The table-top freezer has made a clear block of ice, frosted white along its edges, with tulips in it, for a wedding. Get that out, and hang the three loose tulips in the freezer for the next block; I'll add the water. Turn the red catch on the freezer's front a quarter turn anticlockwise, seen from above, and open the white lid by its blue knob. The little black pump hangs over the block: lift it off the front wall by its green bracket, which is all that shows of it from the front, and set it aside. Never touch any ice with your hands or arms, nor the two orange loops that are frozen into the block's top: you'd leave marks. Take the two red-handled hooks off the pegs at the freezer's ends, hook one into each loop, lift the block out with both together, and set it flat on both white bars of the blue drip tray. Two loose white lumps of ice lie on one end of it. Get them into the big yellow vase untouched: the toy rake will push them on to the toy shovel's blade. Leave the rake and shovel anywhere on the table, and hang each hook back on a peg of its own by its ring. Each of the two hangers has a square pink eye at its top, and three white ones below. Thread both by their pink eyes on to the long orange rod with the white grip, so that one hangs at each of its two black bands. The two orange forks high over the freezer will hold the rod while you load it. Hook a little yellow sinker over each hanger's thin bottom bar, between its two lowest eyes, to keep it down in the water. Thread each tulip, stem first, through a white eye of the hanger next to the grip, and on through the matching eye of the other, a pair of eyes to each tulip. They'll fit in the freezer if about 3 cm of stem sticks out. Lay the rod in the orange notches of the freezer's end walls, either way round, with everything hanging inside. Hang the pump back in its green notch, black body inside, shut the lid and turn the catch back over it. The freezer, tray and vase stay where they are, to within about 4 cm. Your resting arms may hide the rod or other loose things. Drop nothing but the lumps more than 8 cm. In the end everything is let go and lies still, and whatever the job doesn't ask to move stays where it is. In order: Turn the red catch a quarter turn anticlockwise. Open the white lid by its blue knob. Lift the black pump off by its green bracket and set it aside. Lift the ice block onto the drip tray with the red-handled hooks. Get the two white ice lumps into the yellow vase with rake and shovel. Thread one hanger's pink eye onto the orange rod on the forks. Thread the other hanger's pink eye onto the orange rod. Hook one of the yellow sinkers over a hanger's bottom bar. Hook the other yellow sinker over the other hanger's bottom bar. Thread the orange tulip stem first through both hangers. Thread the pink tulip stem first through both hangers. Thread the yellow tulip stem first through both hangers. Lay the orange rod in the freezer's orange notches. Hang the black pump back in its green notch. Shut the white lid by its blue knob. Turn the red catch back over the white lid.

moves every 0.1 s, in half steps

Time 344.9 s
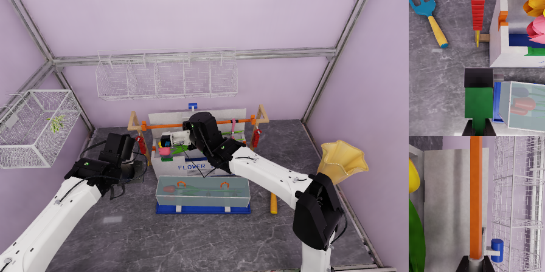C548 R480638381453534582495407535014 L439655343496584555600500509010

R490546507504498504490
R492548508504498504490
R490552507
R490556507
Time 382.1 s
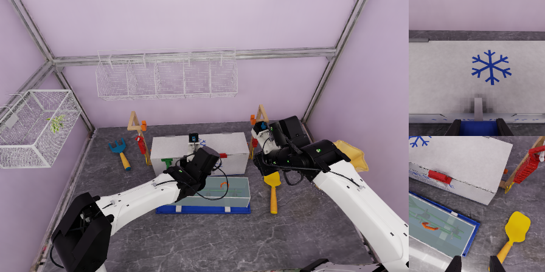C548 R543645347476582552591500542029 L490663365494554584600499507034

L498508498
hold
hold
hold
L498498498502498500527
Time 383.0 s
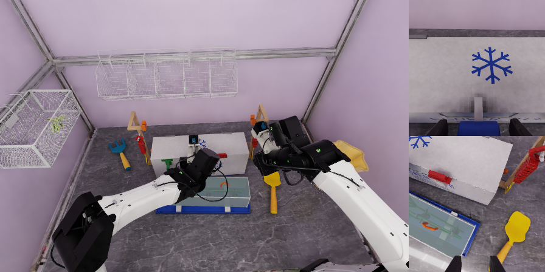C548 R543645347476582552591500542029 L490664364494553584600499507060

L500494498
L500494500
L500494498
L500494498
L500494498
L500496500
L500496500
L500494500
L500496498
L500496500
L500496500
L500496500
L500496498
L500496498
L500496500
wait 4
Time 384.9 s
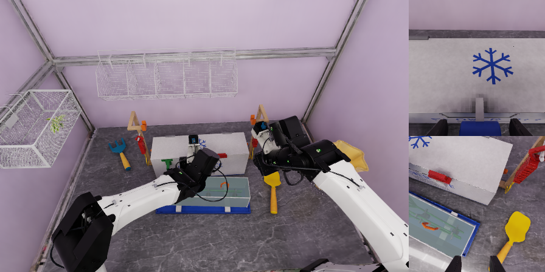C548 R543645347476582552591500542029 L489664364494553585600500507060

R492498500500496498500 L503488484
R482498501500492496500 L504480468
R464494502500482492500 L499470444
R446490501500474490500 L496468424500500502500
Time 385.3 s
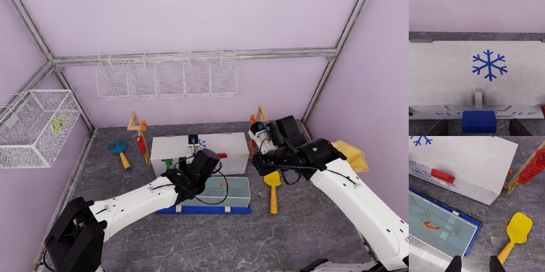C548 R540646348475582551589499546029 L490659360496552585600498506060

R444484501502472490500 L490478421
R442484497505468488500 L461494430494502508500
R438486495505464486500 L437506441490502509500
R442488493503468486500 L432516451488504509500
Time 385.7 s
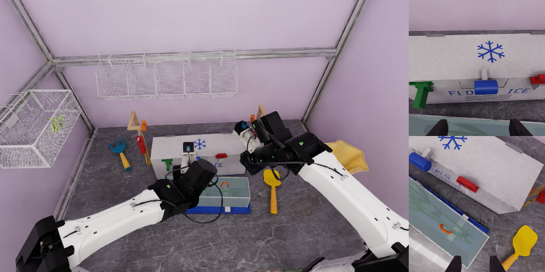C548 R530644348471583547580495560029 L486654348498552585600499503060

R448492495503468486500 L430508464488504505500
R456496496503468486500 L425504476486506501500
R456496496503468486500 L421506480482506501500
R458496498501466486500 L421504476482508499500
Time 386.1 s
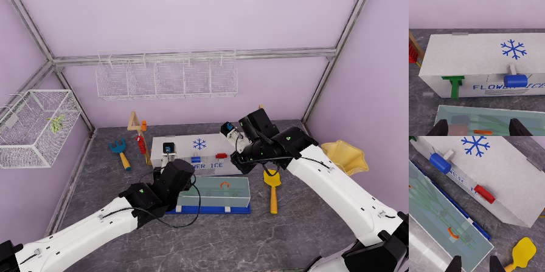C548 R523644348469585544570489571029 L472650344498554584600498504060

R460498498501464484500 L425508470482512499500
R466500498501464486500 L430516464482514499500
R468506498499462486500 L430518466484514501500
R472506499497460486500 L431516471486516501500
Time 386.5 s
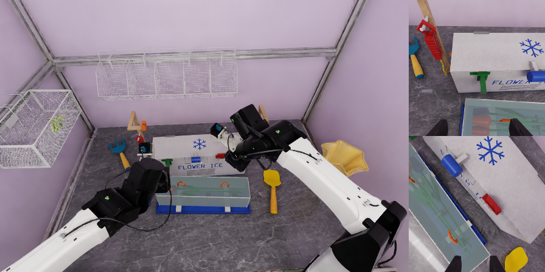C548 R519644350469586539557484580029 L458647340501556583600495502060

R472506501495462488500 L437518477486516501500
R476508501495460488500 L437514479490518503500
R480512501495460490500 L439510481492520506500
R484512503495460490500 L441510481496522508500
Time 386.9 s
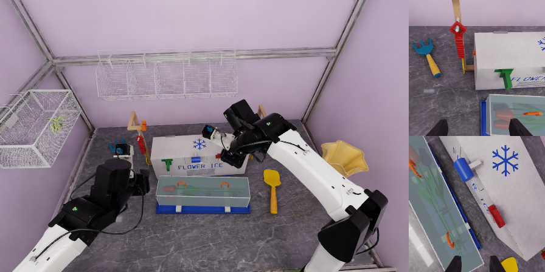C548 R515646352468589533541482589029 L444644337502556583600496501060

R487516511495456488500 L451506482498522508500
R493516522495452488500 L463508482500522508500
R504522534497448486500 L489514487496522506500
R514526539497446486500 L506518494494518502500
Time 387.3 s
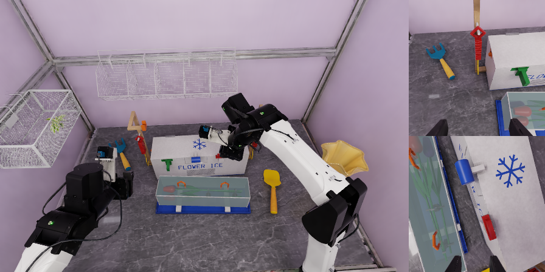C548 R514648358467591526521480596029 L435642334503554584600500497060

R513522521497456490500 L518522501492516500500
R511520515496460492500 L514522505492510500500
R510518508496464494500 L510522504492508500500
R507516514496466496500 L508522504492506498500
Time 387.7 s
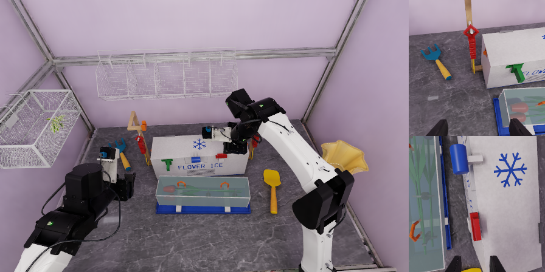C548 R517650364468592522503478597029 L437643334506554584600501492060

R509520512496472496500 L506518504494504498500
R506524504494480498500 L504512502
R496524496494486500500 L502504502
R490522492494490502500
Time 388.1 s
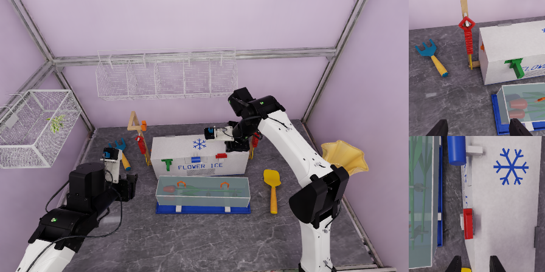C548 R519653367468592520495477597029 L437646334508557582600500490060

R488528493492492502500 L500496502
R490528496492494502500 L500496502
R488526497494494502500 L500496502
R490526496492496502500 L500496502
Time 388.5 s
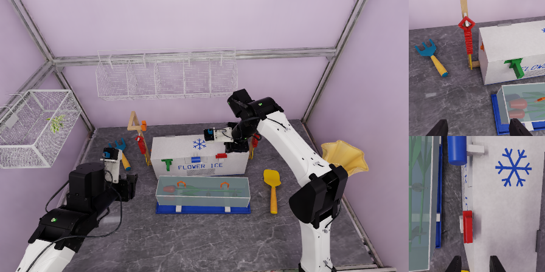C548 R518654367468592520494477597029 L437646334508557582600500490060

R492522494492496502500 L498496502
R492518492492496502500 L500496502
R492518492492496502500 L500496502
R492518492492496502500 L500496502
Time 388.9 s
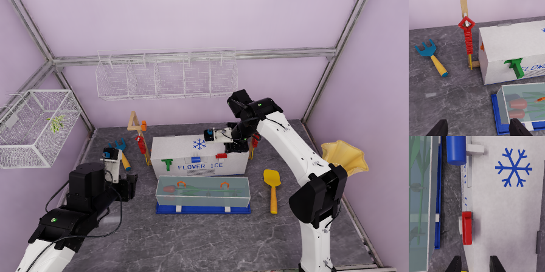C548 R518655367467592520493477597029 L437646334508557582600500490060

R493518490492496502500
R494516492492498502500 L500496500
R496512494494498502500 L500496500
R498506496 L500496500
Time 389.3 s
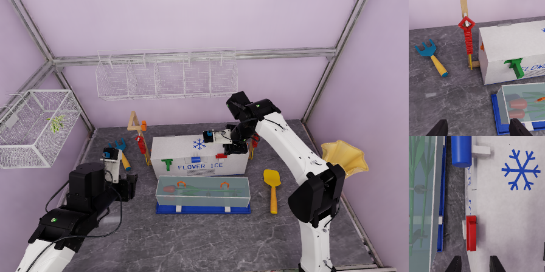C548 R517657366466593517492480598029 L437646334508557582600500490060

hold
hold
hold
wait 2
R498504500
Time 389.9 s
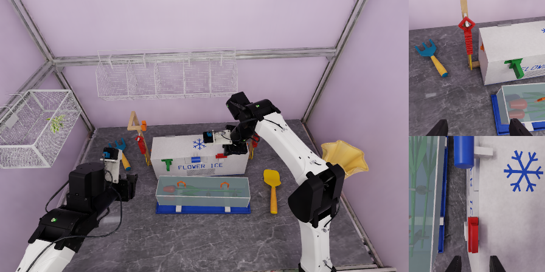C548 R517657366466593516492480598029 L437645334508557582600500490060

R494512500
R490520501
R486520505
R482514507
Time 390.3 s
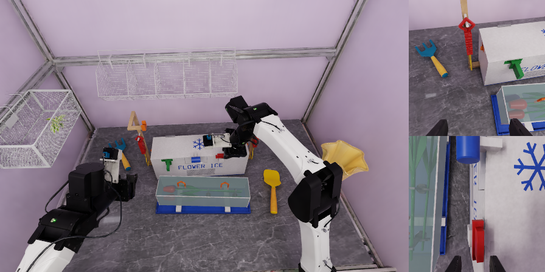C548 R517662366467593514492483598029 L437645334508557582600500490060

R482504507506500502500
R482504505
R484506505
R484512503
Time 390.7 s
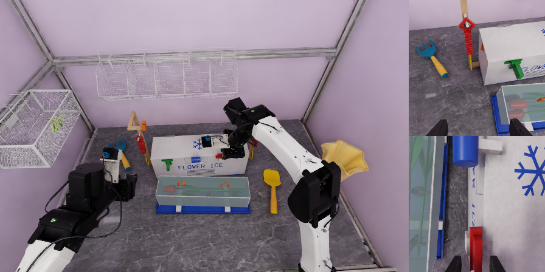C548 R516664366466593515491482598029 L437645334508557582600500490060

R486506503
R486504503
R486502505
R488502503
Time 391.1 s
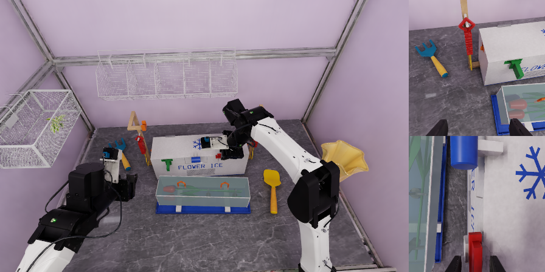C548 R515665367466593515491481598029 L437645334508557582600500490060

R490502501
R492502500
R492500500
R492500500
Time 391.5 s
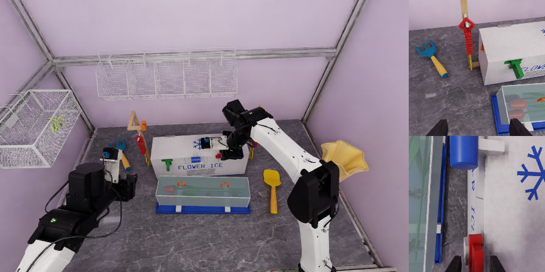C548 R515665367466593515491481598029 L437645334508557582600500490060

R492496502
R494496502
R496498502
R500498504
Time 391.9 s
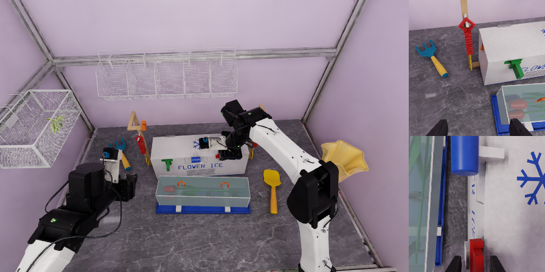C548 R513665367466593515492481598029 L437645334508557582600500490060

R502498504
R502498502
hold
hold
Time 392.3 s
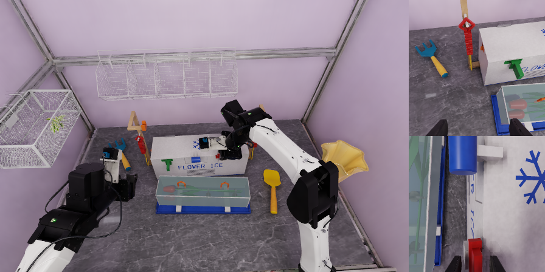C548 R514665367466593516492481598029 L437645334508557582600500490060

hold
R500498500500500500495
R500498500500500500495
R500498500500500500494
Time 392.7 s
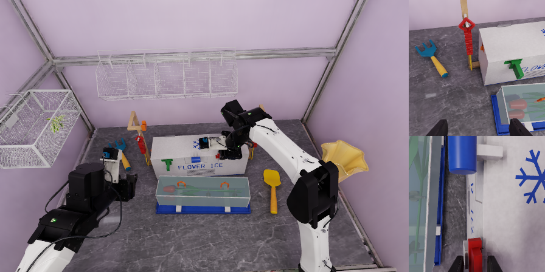C548 R514665367466593516492480598024 L437645334508557582600500490060

R500498500500500500494
R500498500500500500494
R500498500500500500494
R500498500500500500494
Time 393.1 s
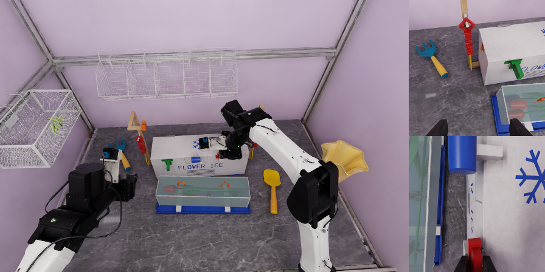C548 R514665367466593516492480598015 L437645334508557582600500490060

R500498500500500500494
R500498502500500500495
R500498502502500500495
R500498502502500500495
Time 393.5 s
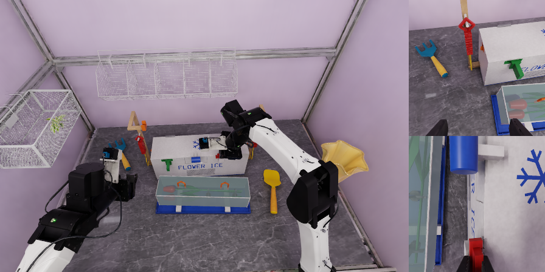C548 R514665367467593515492481598013 L437645334508557582600500490060

R500498502502500500495
R500498502502500500507
hold
hold
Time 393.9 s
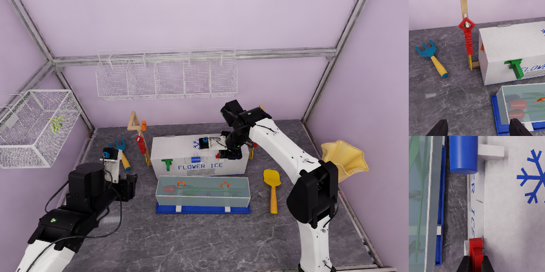C548 R514665367467593515492481598013 L437645334508557582600500490060

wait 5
R500498502488536507500
R500498502475572515500
R500498502463602520500
R500498502457616524500
